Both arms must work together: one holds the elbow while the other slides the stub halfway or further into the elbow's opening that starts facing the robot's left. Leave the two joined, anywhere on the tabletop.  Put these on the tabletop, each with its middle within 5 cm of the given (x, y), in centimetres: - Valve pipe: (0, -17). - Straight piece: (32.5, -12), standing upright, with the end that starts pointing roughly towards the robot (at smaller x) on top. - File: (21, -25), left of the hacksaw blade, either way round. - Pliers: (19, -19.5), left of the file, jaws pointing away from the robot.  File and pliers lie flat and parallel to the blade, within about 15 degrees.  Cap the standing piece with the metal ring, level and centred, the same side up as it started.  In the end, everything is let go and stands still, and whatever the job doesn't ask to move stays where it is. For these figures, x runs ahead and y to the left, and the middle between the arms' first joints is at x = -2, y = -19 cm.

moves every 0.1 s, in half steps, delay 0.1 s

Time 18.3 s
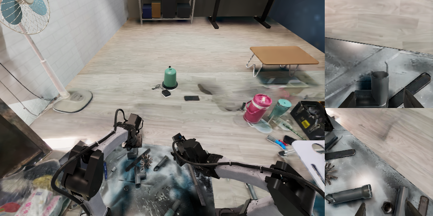C548 R519693345451559564583508556042 L468704350497597525600502506052

R538526535492544513500
R533540526493534507500
R528546519494526503500
R526552517494522499500
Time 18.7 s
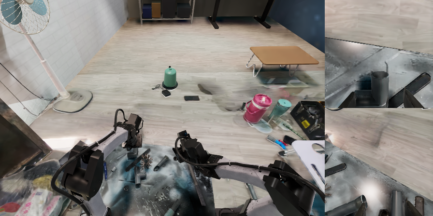C548 R521694348455556570589516544042 L468704350497597525600502506052

R524550515494520499500
R522540515496518500500
R523540513496516498500
R521542512496514496500
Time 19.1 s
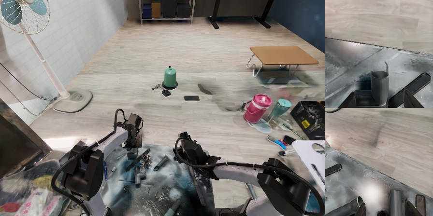C548 R522697349457555571590518541042 L468704350497597525600502506052

R521546510496512496500
R521542510496512496500
R521534510496512496500
R519528510496512496500
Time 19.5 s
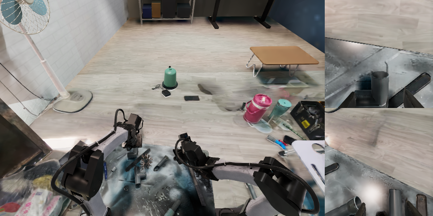C548 R522699349457555571590518540042 L468704350497597525600502506052

R519526510496512496500
R519526510496512496500
R519526510496512496500
R517520510496510496500
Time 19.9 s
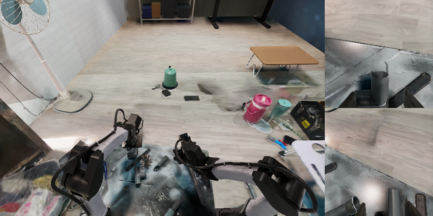C548 R523700349459556572591517539042 L468704350497597525600502506052

R511512505498506498500
R506504503
hold
hold
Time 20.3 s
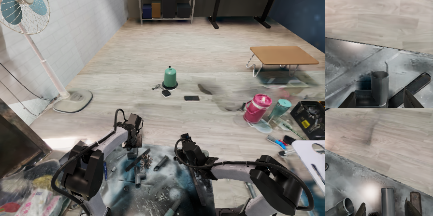C548 R525702350462557573592516535042 L468704350497597525600502506052

hold
R498520496 L500518496
R499534494 L501534494500504500500
R501540490 L499536490
R499536490 L499534492
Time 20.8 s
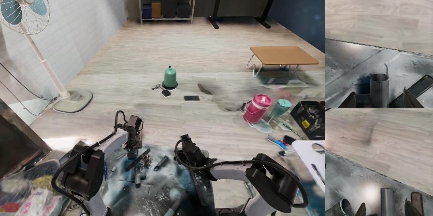C548 R525706350462557573592517535042 L468707349497597526600501506052

R495524493 L500528496
R493522495 L502524498
R493520495 L502522498
R493518495 L502520498
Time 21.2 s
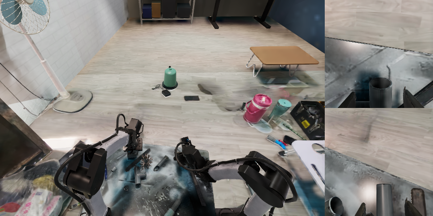C548 R525711350463558573593516534042 L468712349497597525600501506052

R493514493 L500516500
R493514495 L502516500
R490514497 L502516504
R490510497 L502512502
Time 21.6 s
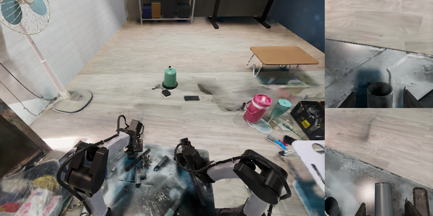C548 R525713350463558573593516534042 L468714349497597525600501506052

R491506495 L500506500
R491498495
R491498495
R493498495
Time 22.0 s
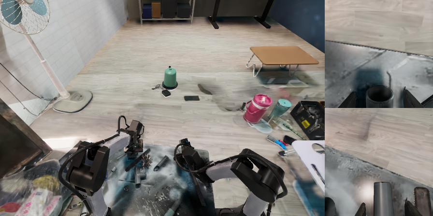C548 R525714350463558573593516534042 L468715349497597525600502506052

R493498495
R494498497
R494498497
R494498497
R496498498
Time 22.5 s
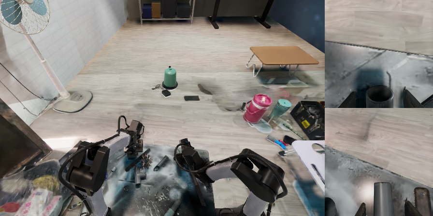C548 R525714350463558573593516534042 L468715349497597525600502505052

R496498498
R496498500
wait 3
R498498500502500500460
R498498500502500500460
R500500500500500500479 L500500500500500500460
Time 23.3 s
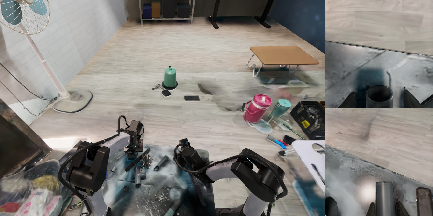C548 R524714350462557573592516535022 L468715349497597525600502505052

R502502500500500500478 L500500500500500500460
R502500500500500500478 L500500500500500500469
L500500500500500500472
L500500500500500500472
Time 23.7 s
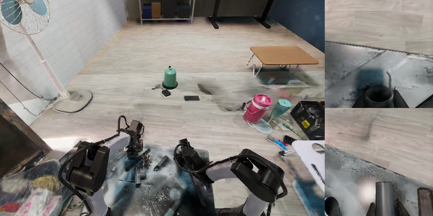C548 R524714350462557573592517535022 L468715349497597525600502505029

L500500500500500500472
R500496504502500502490
R497490506
R497472506 L502494504
R495454505502500502490 L503488506504500498490
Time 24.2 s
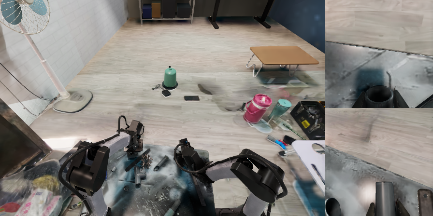C548 R524714350462557573592517535022 L468715349497597525600502505029

R491434505495504505490 L503468506
R485420508489510509490 L503448506
R474422515486516516490 L507422495504504498490
R461428522487520525490 L513398489508506499490
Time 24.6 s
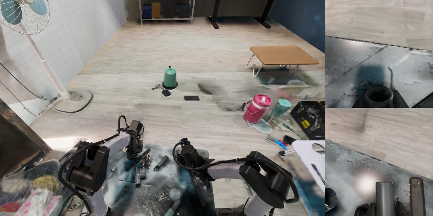C548 R527712347468566568594514531022 L467715347496598521600503504029

R461442520485520526490 L521386492513508495490
R464452516483520524490 L527384489517512496490
R464460516481520524490 L528390481515514496490
R464466516479520524490 L530392471513516495490
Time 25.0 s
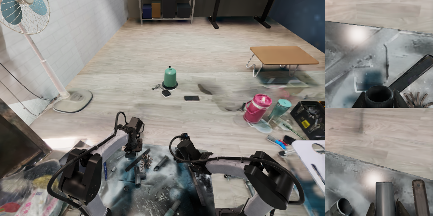C548 R524708348471571564596522519022 L469703341496598519600504501029

R468476514484516520490 L526412487515512494490
R471480511482516518490 L528414485515514494490
R471482511480516518490 L530414471511516495490
R466478512478518520490 L533402460511520495490
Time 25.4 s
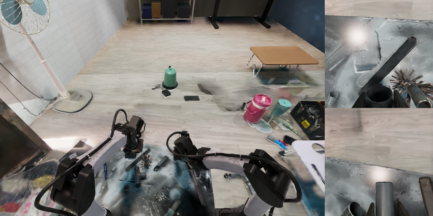C548 R522707348473576559596528507022 L471693335498598520600504494029

R468478512484514518490 L529414479515514494490
R469478510482514518490 L531420475515518492490
R471480509478516516490 L537426462511522495490
R466480512476518517490 L542422447511526495490
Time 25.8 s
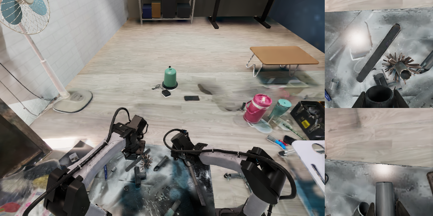C548 R519707348474581553595532497022 L475685328500598520599503484029

R472480515484514516490 L534430470513518493490
R472480515482516518490 L538442466513522491490
R476482513476518517490 L546452455511526493490
R474480515476520519490 L551456444509532495490
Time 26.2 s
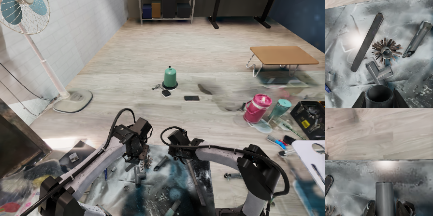C548 R516706347475586545593535486022 L481679320503598521596503472029

R472480517474522519490 L553468444509532495490
R470480515472522519490 L557484444507532495490
R470480515474522519490 L554494448505532495490
R472480515474522519490 L552514454505528495490
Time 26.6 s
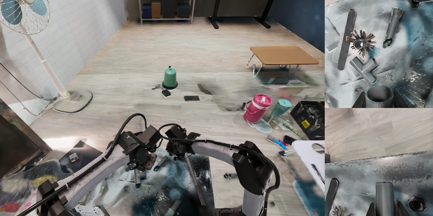C548 R513706347475590535589536472022 L489677309508598521589502454029

R472480513474522519490 L551530460504526496490
R472480515472522519490 L551540458502526496490
R478482514480518516490 L532526469502518498490
R478482514480518516490 L529536475500514500490
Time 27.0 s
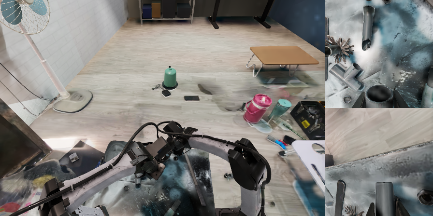C548 R510705347474593526584535459022 L498682303513597521581501442029

R479482512478518516490 L537550480500516500490
R474482513474520517490 L543566475500518502490
R479484512480516516490 L527550479498514504490
R479484512478516516490 L524548481500512504490
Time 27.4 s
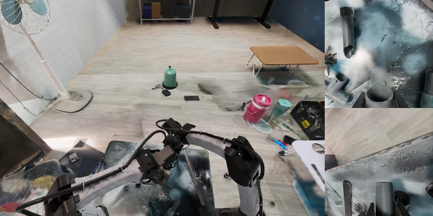C548 R507705347471594518579534448022 L504691300515597520576501435029

R479482510476518515490 L534554484500512500490
R476480513474520517490 L539570480500514502490
R480482512480516514490 L520552482500510504490
R477482511474520515490 L514554484500508504490
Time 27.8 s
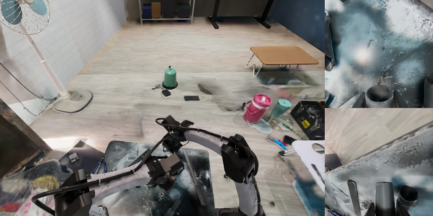C548 R505704347469594510573531439022 L509700297517597519572501430029

R475482511466524516490 L520558488500508500490
R468482514459530521490 L511566489500506502490
R466482514457532523490 L497562490500504504490
R465480510455532523490 L495538493
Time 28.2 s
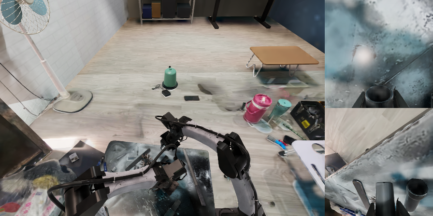C548 R501704347463593497562522425022 L512712296517597518569501428029

R465478508455532523490 L497524494
R465476508455532523490 L499512494
R465476508453532523490 L498506496
R469488506459528519490 L498502496
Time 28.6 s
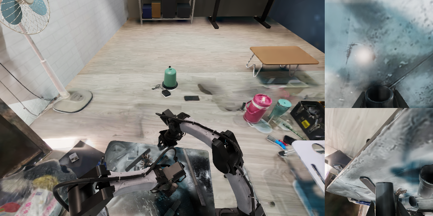C548 R496703348456589486550511414022 L512714296517597518569501428029

R475502505466524518490 L500502496
R485500504476516513490 L500502496
R489502507485510510490
R495506507491506507490
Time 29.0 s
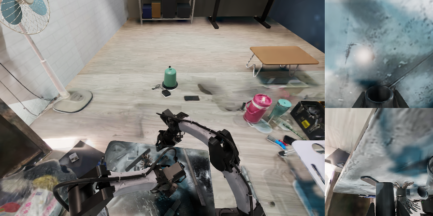C548 R493704347450584478541500409022 L512715296517597518569501428029

R497512508493504507490
R499516506493504505490
R504522500492502503490
R506522499492502501490
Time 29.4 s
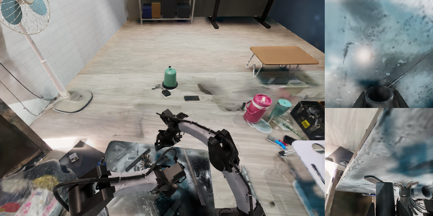C548 R491704348448583479540502408022 L512715295517597518569501427029

R506522499492502501490
R506522499492502503490
R506518499492502503490
R508516499492502501490
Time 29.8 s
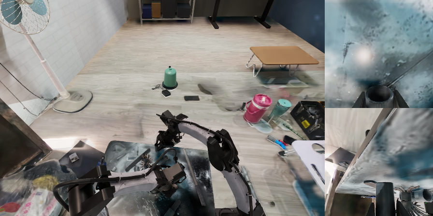C548 R491706348448583479540502408022 L512715295517597518569501427029

R506510501492502501490
R506508501492502501490
R506508501492502503490
R506506501494502503490
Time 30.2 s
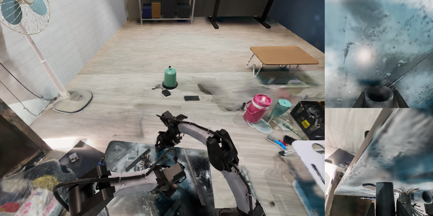C548 R491707348448583478540501408022 L512715295517597518569502427029

R504502500494502503490
R502502498
R500504498
hold
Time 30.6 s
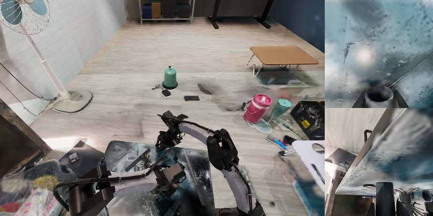C548 R492708348447581477539499408022 L512715295517597518569502427029

hold
hold
hold
R504502500 L500498500500500500532
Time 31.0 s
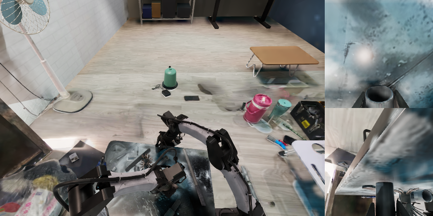C548 R492708348447581476539499408022 L512715295517597518569502427029

R504502500 L500498500500500500532
R506504501 L500500500500500500524
R504504500
R504502500
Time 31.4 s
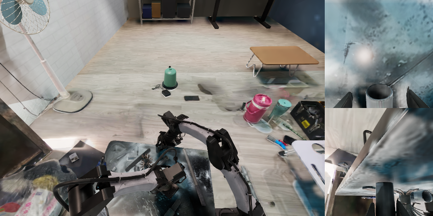C548 R492708348447581476539498408022 L512715295517597518569502427059

R500500500
L502494502
L505488505500500496500
L509470505
L511452507503500494500
L511426509503500492500
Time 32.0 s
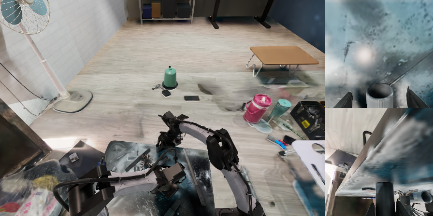C548 R493709348447581476538497408022 L511715295515597517568502427059

L516400514505498491500
R500498500504498500536 L494402519503496490500
R500498500504498500536 L469418527503492490500
R500498500502498500527 L467442522501494492500
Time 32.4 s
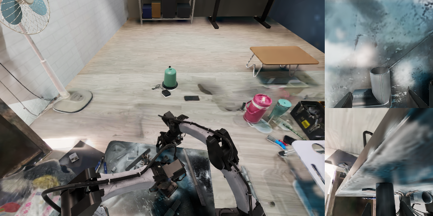C548 R493709348447581476538498408043 L508705295514598517569503427059

R500494502 L455460523501492492491
R498492502 L441476521499494492491
R498494502 L421484519497492494495
R498494502 L443490507496496496500
